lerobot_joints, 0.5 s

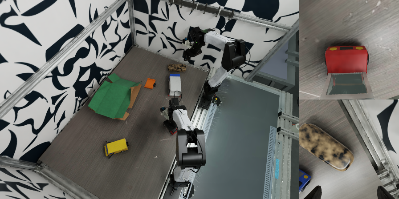R joints -42 83 64 -57 -3 -11, 231 -495 130, 23 -12 -97, -50 -87 -1, 74. L joints -63 102 64 -49 0 -33, 146 27 32, 1 -3 -100, -48 -88 2, 31. Camera 127 384 944, 22 -45 -87, -90 -44 0
{"right_j1.pos": -41.7, "right_j2.pos": 82.9, "right_j3.pos": 64.3, "right_j4.pos": -57.0, "right_j5.pos": -3.2, "right_j6.pos": -11.4, "right_grip.pos": 80, "left_j1.pos": -62.7, "left_j2.pos": 102.3, "left_j3.pos": 63.9, "left_j4.pos": -49.4, "left_j5.pos": -0.1, "left_j6.pos": -33.3, "left_grip.pos": 33}

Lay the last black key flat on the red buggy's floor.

{"right_j1.pos": -41.7, "right_j2.pos": 82.9, "right_j3.pos": 64.3, "right_j4.pos": -57.0, "right_j5.pos": -3.2, "right_j6.pos": -11.4, "right_grip.pos": 81, "left_j1.pos": -62.3, "left_j2.pos": 103.3, "left_j3.pos": 63.6, "left_j4.pos": -49.1, "left_j5.pos": -0.1, "left_j6.pos": -33.4, "left_grip.pos": 22}
